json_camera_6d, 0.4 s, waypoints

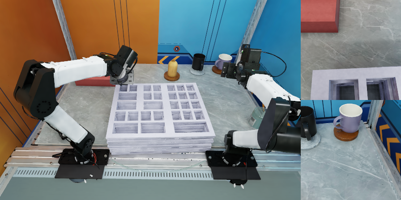R 405 -144 832, 24 -28 93, 97 14 -21, 93. L -127 -98 852, -3 5 100, 100 2 3, 3. Camera 676, 1 -74 -67
{"right": {"position": [0.405, -0.144, 0.832], "rotation": [0.075, -0.949, -0.307, 0.968, 0.143, -0.206], "gripper": 0.093}, "left": {"position": [-0.127, -0.098, 0.852], "rotation": [0.023, -0.998, 0.052, 0.999, 0.024, 0.031], "gripper": 0.003}}

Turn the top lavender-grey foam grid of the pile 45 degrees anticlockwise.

{"right": {"position": [0.405, -0.153, 0.824], "rotation": [0.061, -0.942, -0.331, 0.971, 0.133, -0.199], "gripper": 0.093}, "left": {"position": [-0.075, -0.073, 0.827], "rotation": [-0.023, -0.976, 0.219, 0.998, -0.009, 0.064], "gripper": 0.002}}
